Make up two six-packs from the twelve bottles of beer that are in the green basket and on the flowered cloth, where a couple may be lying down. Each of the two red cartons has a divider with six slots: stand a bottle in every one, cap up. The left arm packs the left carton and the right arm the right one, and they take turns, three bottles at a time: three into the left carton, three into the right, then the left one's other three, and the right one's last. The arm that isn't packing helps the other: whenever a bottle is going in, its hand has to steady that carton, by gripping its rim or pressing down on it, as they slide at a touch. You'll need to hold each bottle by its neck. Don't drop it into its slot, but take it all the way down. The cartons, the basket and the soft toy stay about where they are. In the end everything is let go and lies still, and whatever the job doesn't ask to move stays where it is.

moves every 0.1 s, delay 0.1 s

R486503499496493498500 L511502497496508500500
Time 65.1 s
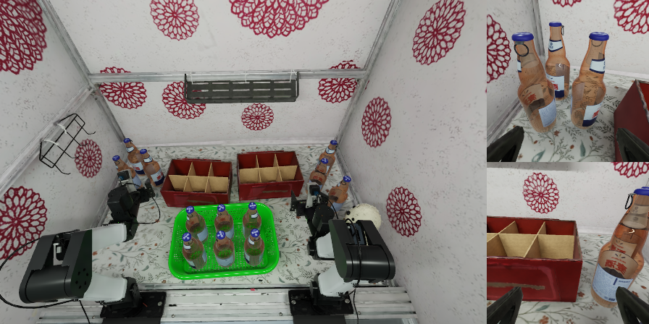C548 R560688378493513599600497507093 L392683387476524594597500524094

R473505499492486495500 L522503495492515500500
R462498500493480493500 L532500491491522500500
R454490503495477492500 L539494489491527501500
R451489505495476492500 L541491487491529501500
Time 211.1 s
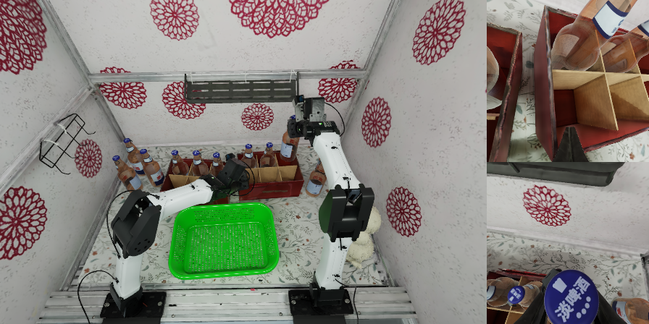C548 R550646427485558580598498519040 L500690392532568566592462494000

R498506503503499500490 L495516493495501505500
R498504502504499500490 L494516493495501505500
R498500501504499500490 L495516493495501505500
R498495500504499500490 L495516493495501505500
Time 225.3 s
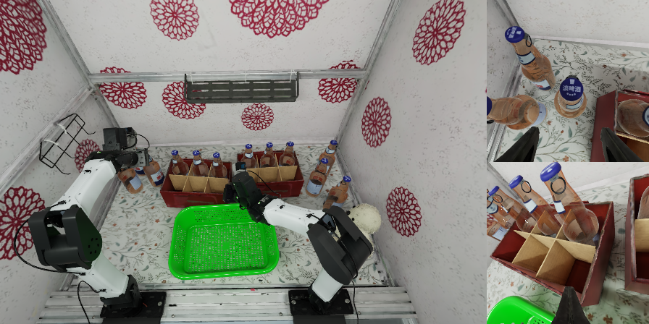C548 R483681378449550570585543532000 L396666404491572569599501512063

R501503499 L500488503504501500500
L500489502503501500500
L500491500
L500494499
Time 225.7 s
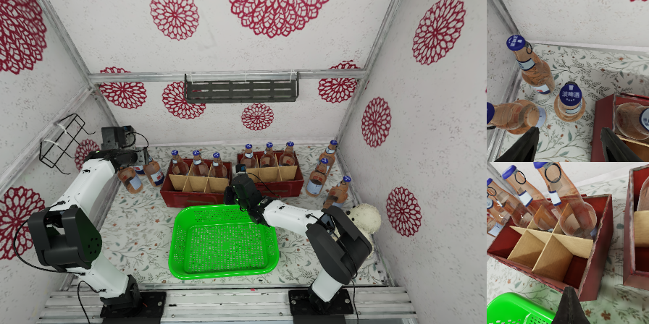C548 R483683378450551569585542531000 L396665405492570571599501511063

L500497498
L500498498
hold
hold
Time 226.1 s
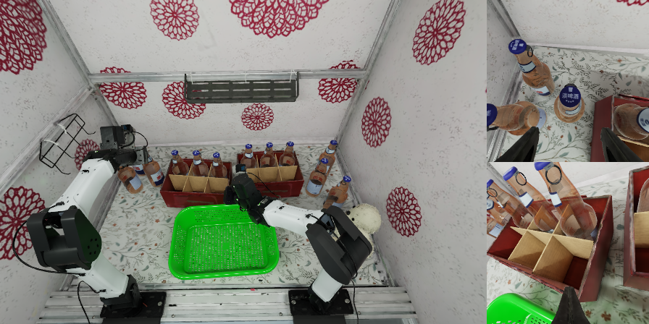C548 R483683378449551570585542531000 L396663405492569572599501511063

hold
L500502499
hold
L500502499
L500502499
L500502499
L500502499
L500502499
L500502499
L500502499
L499511511502499500500
L498520523504499501500
L497522525504499501500
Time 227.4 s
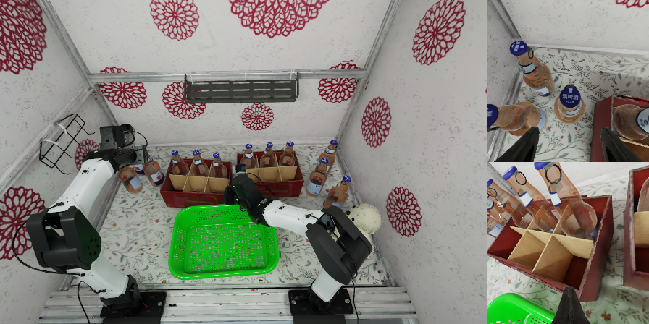C548 R483683378449551570585542531000 L396663406492568573599500511063

L497537527
L498547526498500500500
L498544522
L498540517496499500500
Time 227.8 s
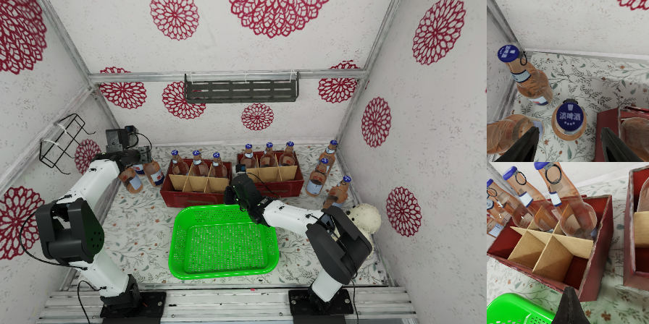C548 R483683378449551570585542531000 L395670412492566575599500511063

L499536512496499500500
L499527509497499500486
L499523507497500500486
L500519504497500500492
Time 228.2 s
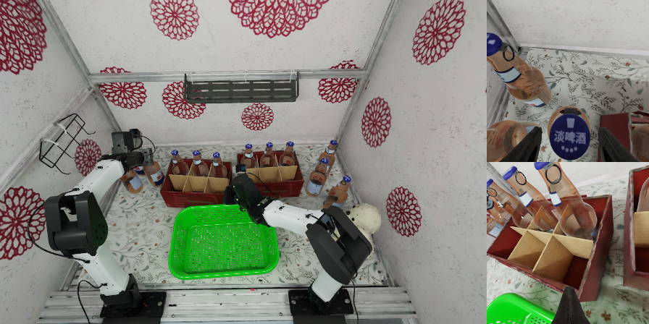C548 R483683378449551570585542531000 L395676415492567574599500511054

L500517504
L500517504
L499517504
L500515503498499500460
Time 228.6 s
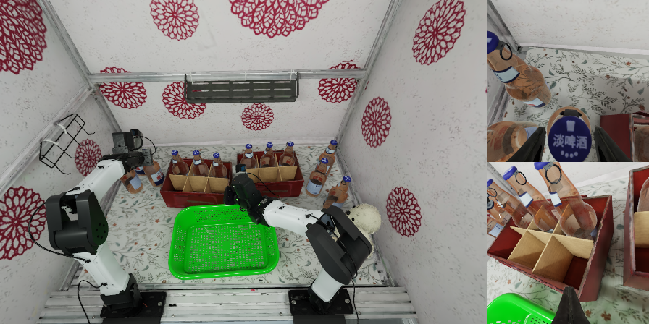C548 R483683378449551570585542531000 L395677416492568573599500511050

L500509501499499500460
L500504500500500500460
L500504500499500500461
L501504499499500500461
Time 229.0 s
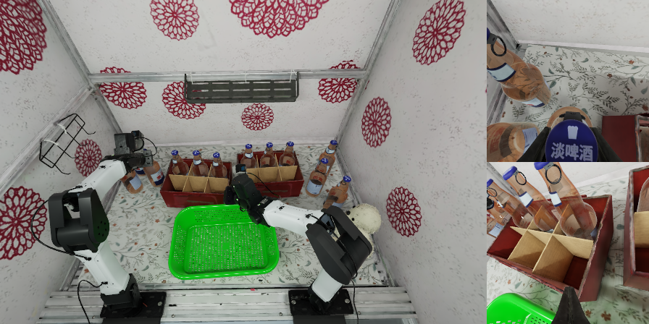C548 R483683378449551570585542531000 L395679416491568573599501511039

L500482506506500501490
L498461514514500501490
L497441517518500502490
L497421519523500502490
L498422519523500502490
L498423519523500502490
L498423520523500502490
L498423520523500502490
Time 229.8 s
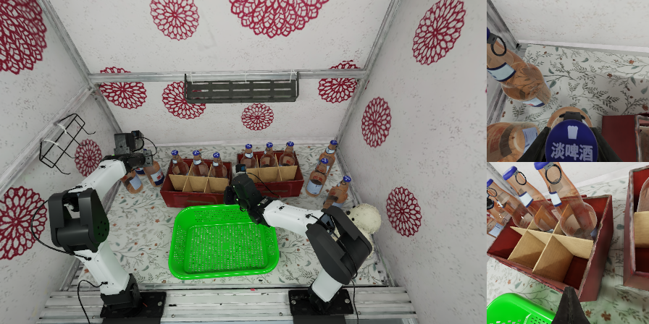C548 R483683378449551570585542531000 L395679416491569572599501511039

L498423520523500502490
L498423520523500503490
L498424520524500503490
L497427520524500503490
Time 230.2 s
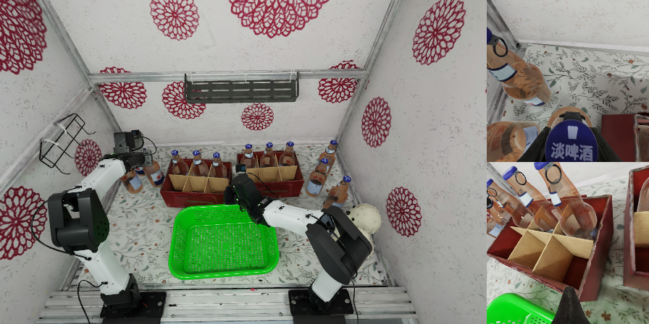C548 R483683378449551570585542531000 L395678417491569572599501511039

L498420505518499502490
L501414489511499501490
L501427487508500501490
L503439470504500500490
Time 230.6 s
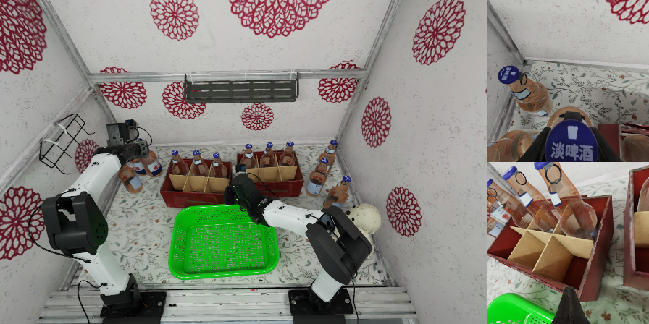C548 R483683378449551570585542531000 L394662418491562578599501511039

L504456457500500500490
L504481464496500499490
L502495478496500500490
L501501494
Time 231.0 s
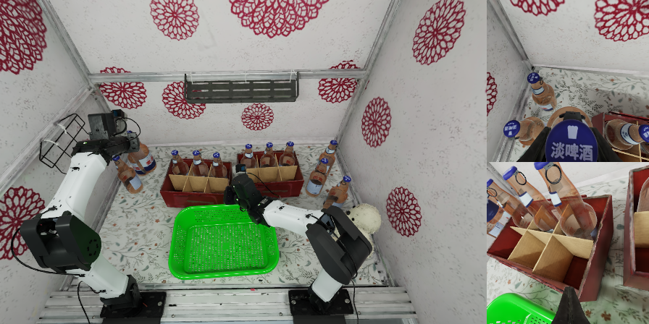C548 R483683378449551570585542531000 L395646407491561579599501511039

L500503504
L500500506
L499499507
L499499507
